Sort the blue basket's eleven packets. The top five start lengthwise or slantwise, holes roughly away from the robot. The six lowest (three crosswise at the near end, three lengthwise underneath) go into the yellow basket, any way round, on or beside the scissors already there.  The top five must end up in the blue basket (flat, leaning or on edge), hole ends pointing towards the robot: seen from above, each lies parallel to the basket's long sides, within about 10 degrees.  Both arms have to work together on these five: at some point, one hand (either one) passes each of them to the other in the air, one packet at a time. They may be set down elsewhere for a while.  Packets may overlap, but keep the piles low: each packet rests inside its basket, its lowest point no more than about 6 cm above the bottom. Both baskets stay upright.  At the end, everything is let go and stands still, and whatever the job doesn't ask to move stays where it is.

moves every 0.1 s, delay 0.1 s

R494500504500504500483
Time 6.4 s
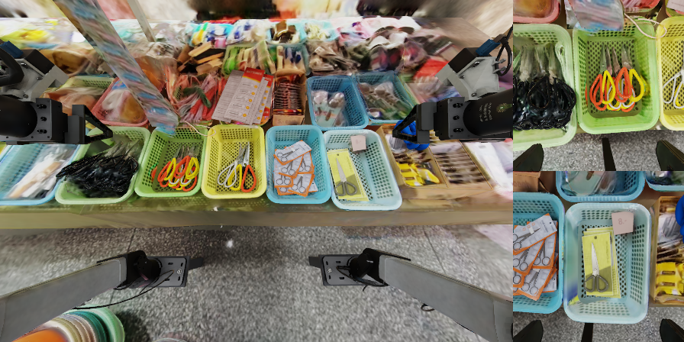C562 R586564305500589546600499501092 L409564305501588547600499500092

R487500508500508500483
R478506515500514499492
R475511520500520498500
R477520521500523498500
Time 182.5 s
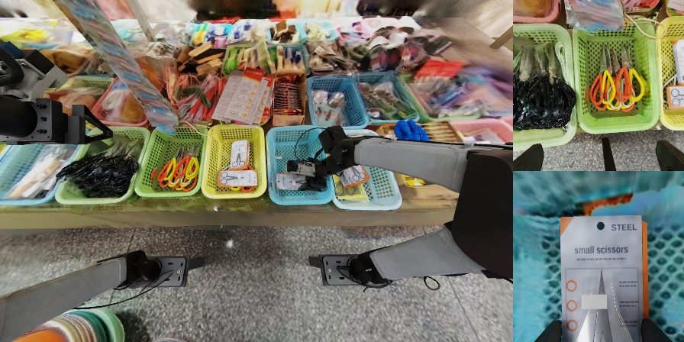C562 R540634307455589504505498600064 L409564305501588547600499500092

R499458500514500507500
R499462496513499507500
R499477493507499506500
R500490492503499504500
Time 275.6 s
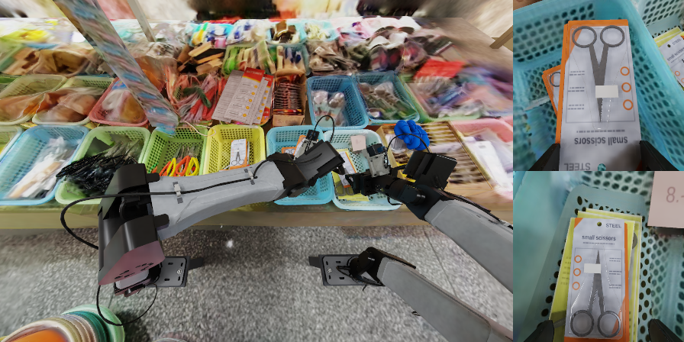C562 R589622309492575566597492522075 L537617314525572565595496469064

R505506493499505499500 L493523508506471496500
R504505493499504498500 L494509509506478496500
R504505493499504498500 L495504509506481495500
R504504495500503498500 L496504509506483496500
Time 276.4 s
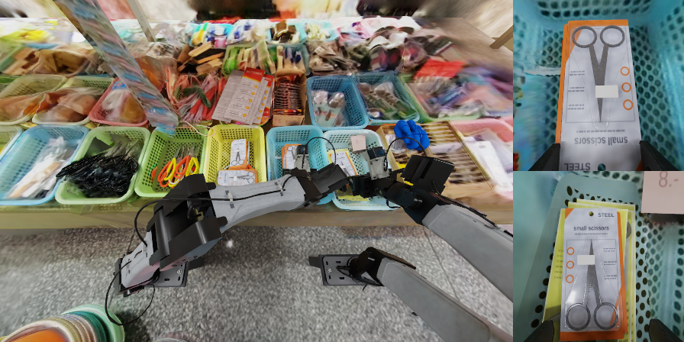C562 R590624307496576565598490517075 L536628315506570572600493498064

L496507505504497501500
L494511504503497502500
L494511503503498502500
L493511503503498502500
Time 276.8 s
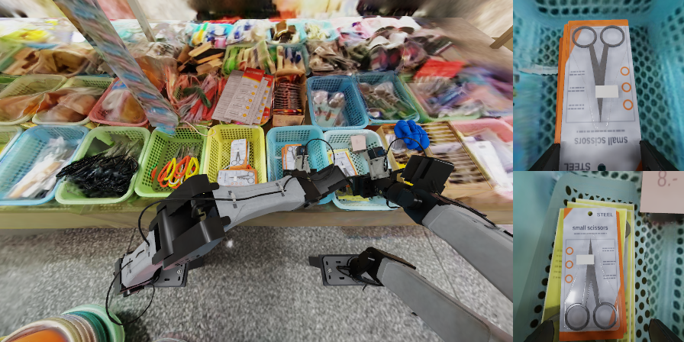C562 R590624307496576565598490517075 L537629315507569572600491499064

L492512502503498503500
L491513502503498504500
L491511502502498504500
L490509502502498504500
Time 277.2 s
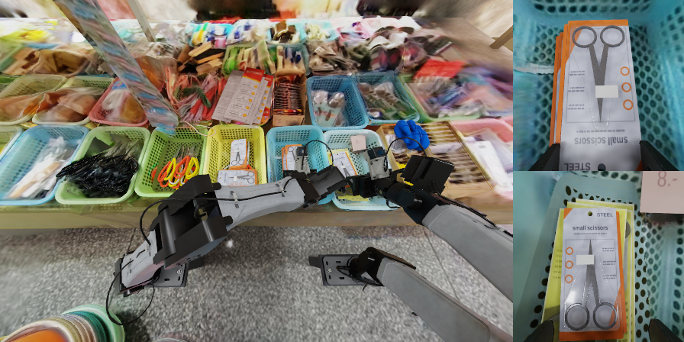C562 R590624307496576565598490517075 L538631316508568573600490499064

L491507502502498504500
L491507501502498504500
L491507502502498504500
L492507501502498504500
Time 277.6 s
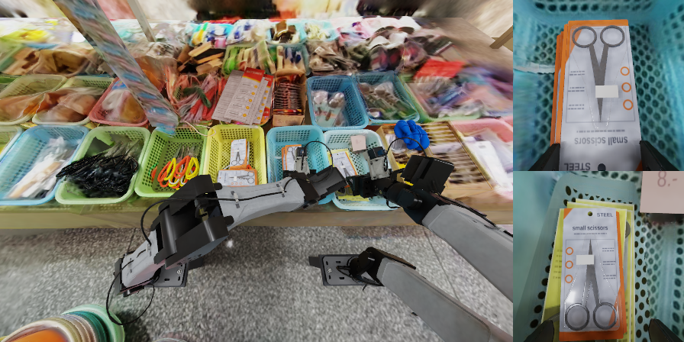C562 R590624307496576565598490517075 L537632316506568573600491500064

L494505501502499502500
L497501501
hold
L501496501
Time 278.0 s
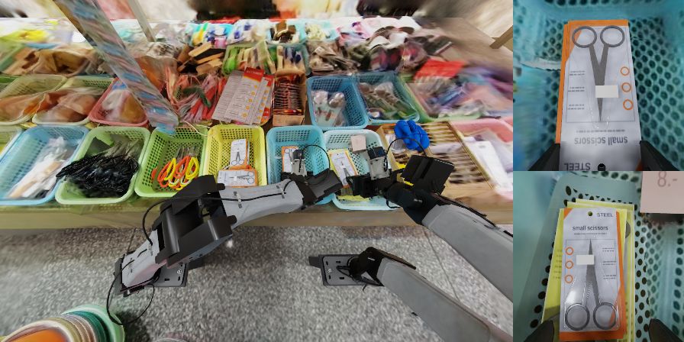C562 R590624307496576565598490517075 L535634316503567574600494501064

L502496500
L502496500
L501497500
L501497500
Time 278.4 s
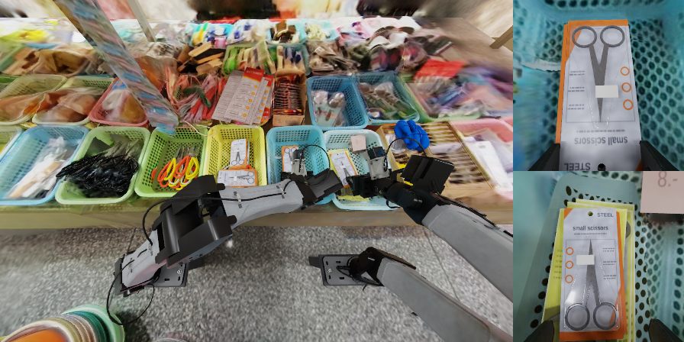C562 R590624307496576565598490517075 L535634316504567574600494501064

L501497500
L500497500
L500497500
L500498500
R496507499498499502500 L501497500500500500514
R491513499497498503500 L501497500500500500513
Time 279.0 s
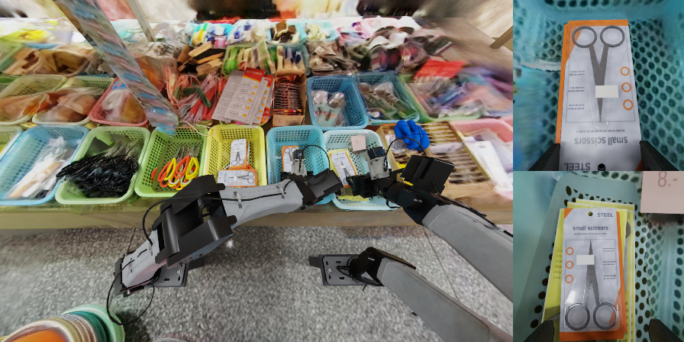C562 R590624307496575566598490517075 L535634316504567574600494501068

R492518499496498503500 L501497500500500500507
R494521498496499503500 L501497500
R498518498497500503500 L501491500500500499500
R500515497498500502500 L501485500501500498500
